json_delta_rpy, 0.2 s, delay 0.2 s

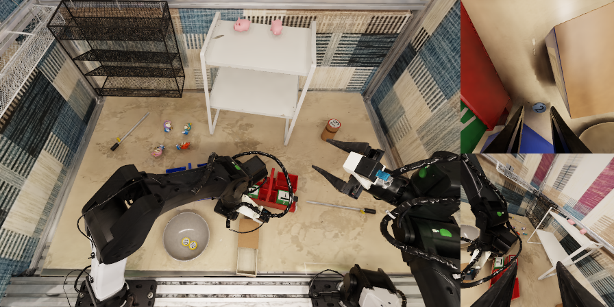R 249 -195 317, 60 80 -10, 72 -48 50, 59. L 232 2 23, 0 -1 -100, -91 42 -1, 36. Camera -2 0 744, 52 1 -86, 0 -100 -1

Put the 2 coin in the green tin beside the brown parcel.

{"left": {"position": {"x": -0.9, "y": 0.8, "z": -3.4}, "rotation": {"roll": 0.1, "pitch": 0.2, "yaw": 0.0}, "grip": 0.38}}
